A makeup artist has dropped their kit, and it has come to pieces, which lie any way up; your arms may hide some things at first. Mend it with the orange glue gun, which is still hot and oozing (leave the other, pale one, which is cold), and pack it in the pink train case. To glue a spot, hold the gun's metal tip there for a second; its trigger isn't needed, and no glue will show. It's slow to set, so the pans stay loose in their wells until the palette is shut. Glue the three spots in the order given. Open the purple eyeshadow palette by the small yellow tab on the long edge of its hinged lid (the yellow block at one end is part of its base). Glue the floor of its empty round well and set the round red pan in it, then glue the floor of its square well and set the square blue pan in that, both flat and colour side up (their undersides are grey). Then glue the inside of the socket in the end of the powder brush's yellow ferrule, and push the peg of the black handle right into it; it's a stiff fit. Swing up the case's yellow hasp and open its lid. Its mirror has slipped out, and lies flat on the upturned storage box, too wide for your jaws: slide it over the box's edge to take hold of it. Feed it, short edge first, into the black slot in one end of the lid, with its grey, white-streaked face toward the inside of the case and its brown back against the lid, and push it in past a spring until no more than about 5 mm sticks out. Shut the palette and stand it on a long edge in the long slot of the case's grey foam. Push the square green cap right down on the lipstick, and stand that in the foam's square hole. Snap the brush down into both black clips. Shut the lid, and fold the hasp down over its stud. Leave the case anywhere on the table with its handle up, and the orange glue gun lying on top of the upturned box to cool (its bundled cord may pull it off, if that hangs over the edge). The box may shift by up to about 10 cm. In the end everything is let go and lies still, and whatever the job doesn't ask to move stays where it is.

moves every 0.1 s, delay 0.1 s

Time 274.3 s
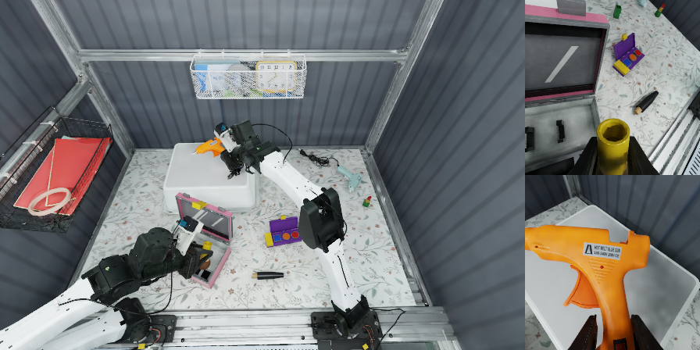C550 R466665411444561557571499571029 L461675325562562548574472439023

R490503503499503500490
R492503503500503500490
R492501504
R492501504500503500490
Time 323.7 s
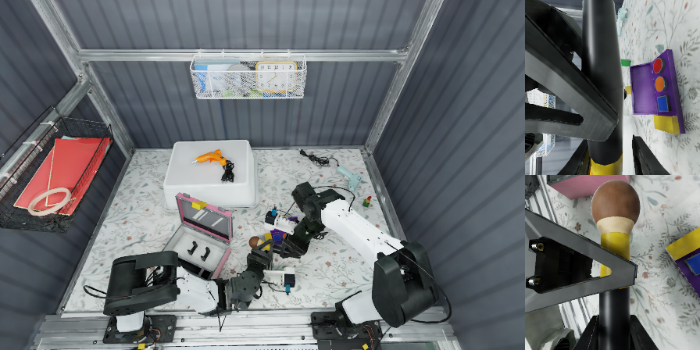C550 R518689328451585481536540584024 L508688335546515587499599484035

R499500504 L505496498501504498500
R498499503 L505496498501504498500
R499499502 L503496499501503498500
L499497501
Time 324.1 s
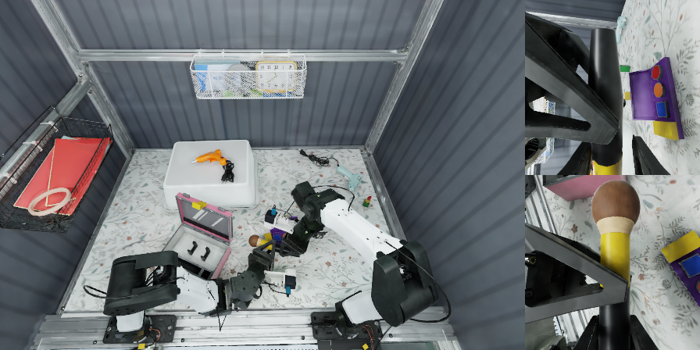C550 R517689330450585483536538585024 L511688334551514585500599484035

R501500496 L496499502
R502500495 L495500503501497500500
R502500495 L496500503501497500500
R502500495 L496500503500497500500
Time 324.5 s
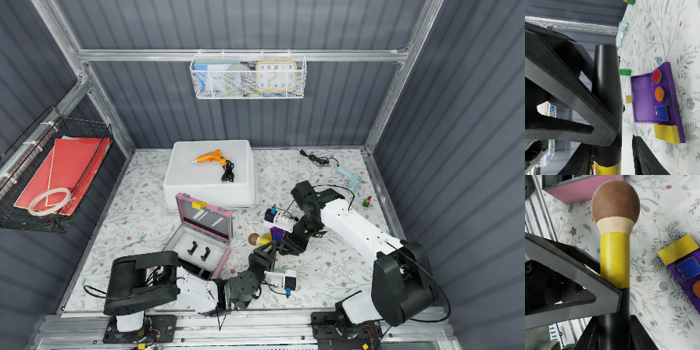C550 R517689330450585484536537585024 L511687334552513584500599485035

R502500495 L496501503500497500500
R502500495 L497501503
R501500496 L497501503
R501500496 L497501502
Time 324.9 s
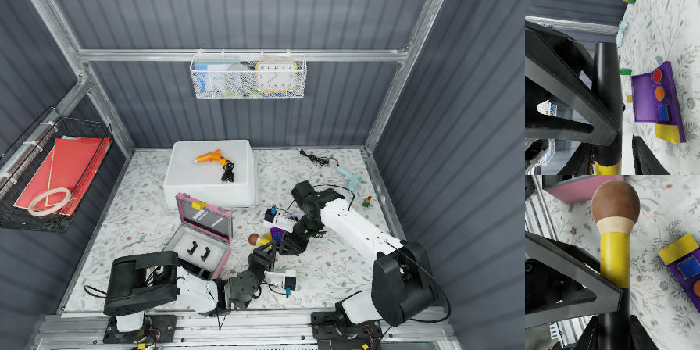C550 R517689330450585483537538585024 L511687334552513585500599485035

R501500497 L498501502
hold
hold
hold
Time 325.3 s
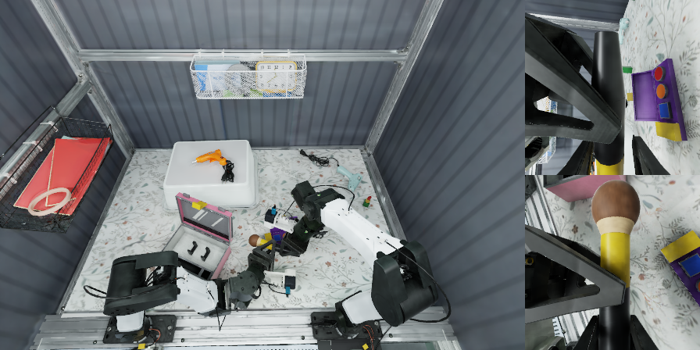C550 R517689329451585482537539584024 L510687334551513585500599485035

hold
L501501500500500500466
L501501500500500500466
L500503500500500501477
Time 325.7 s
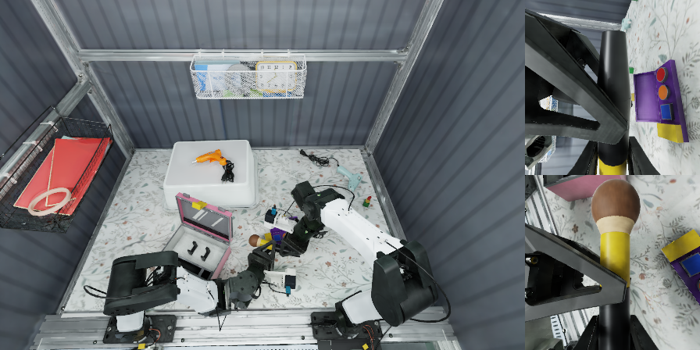C550 R517689329451585482537539584024 L510686334551512585502599485024

L500503500500500501477
L500503500500500501477
L500503500
L500503500
L500503500
L500503500
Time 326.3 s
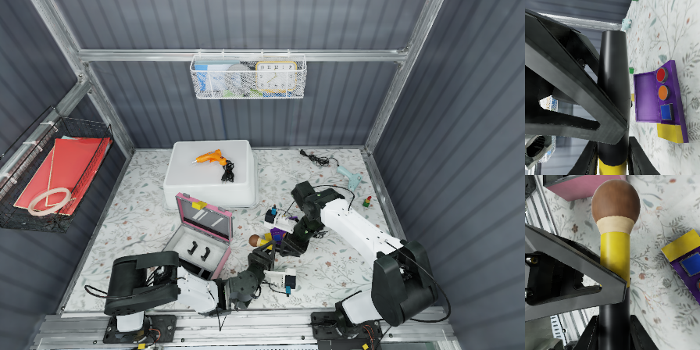C550 R517689329451585482537539584024 L510686335551512585502599485024

L500503500
L500503500
L500502500
L499502500
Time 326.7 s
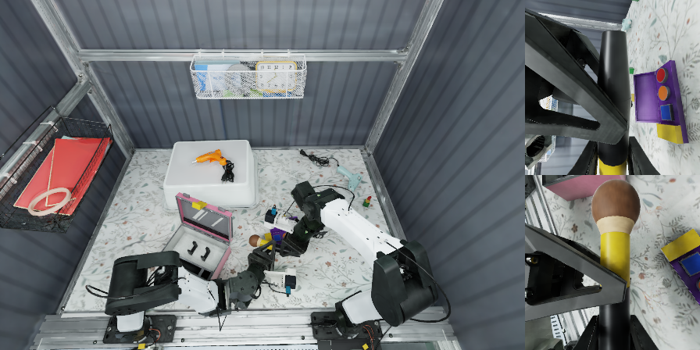C550 R517689329451585482537539584024 L510687335551512586502599485024

L500502500
L500502499
L500502500
L499502500
L499502500
R499500500500500501516
R499500500500500501516
R499500500500500501514
R502503500 L501492500501500497490
R504505500499500497500 L503484500501500493490
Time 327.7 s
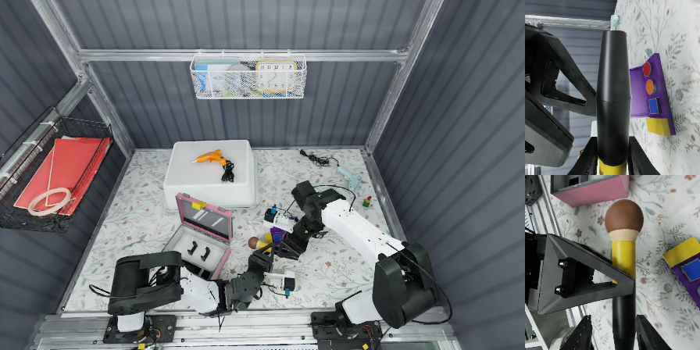C550 R516688329448583483535540585038 L509692334549517585494598484024

R504505500499500496500 L503483500501500492490
R510496502499500497500 L503484501501500493490
R515486504499500497500 L502484501501500493490
R519476506500500497500 L502486500501500494490
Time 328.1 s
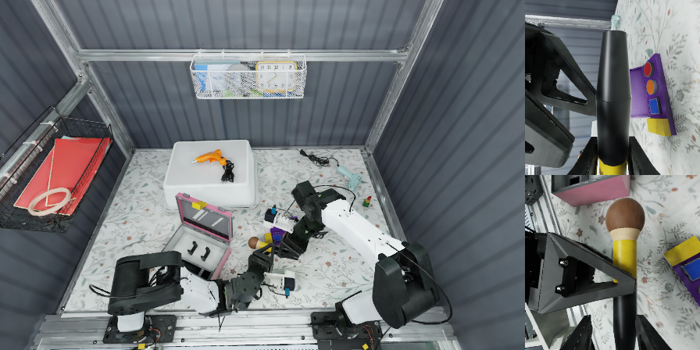C550 R517687329448584482536541584038 L510691334550516585496599484024

R520470508 L502488500501500495490
R516480503500498497500 L502492500501500496490
R511492498499497497500 L501496500
R507500495498497496500
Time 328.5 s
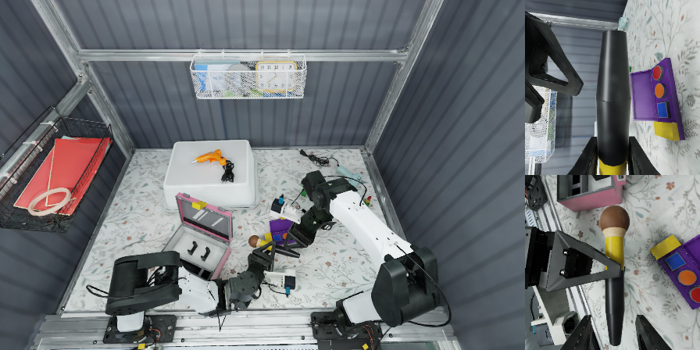C550 R521679332447584484537539584038 L510688335550513585501599485024

R506501498499498497500
R505501500499498497500
R504501501500499497500
R504501502
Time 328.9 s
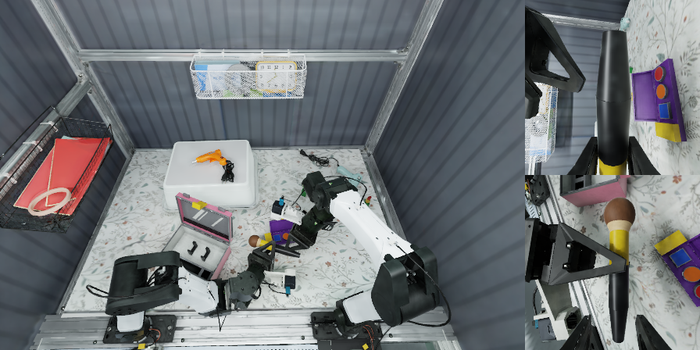C550 R522680331449584482536540584038 L510687335550512586501599485024

R503500502
R501499502
hold
hold
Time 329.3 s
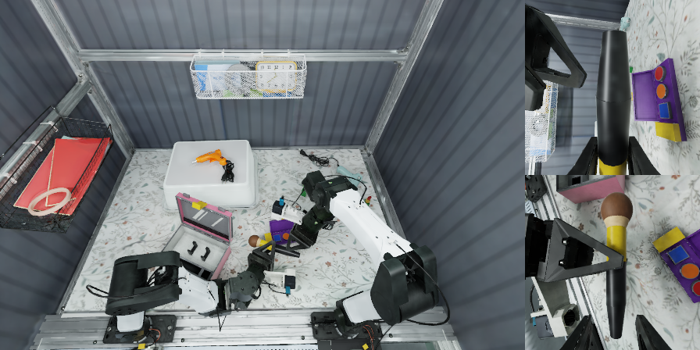C550 R522679331450585483536539585038 L510687335550512586501599485024

hold
hold
R499492512499505496500 L502497498504499507490
R498483524499511491500 L503492495509497513490
R498483523499511492500 L503492495509498513490
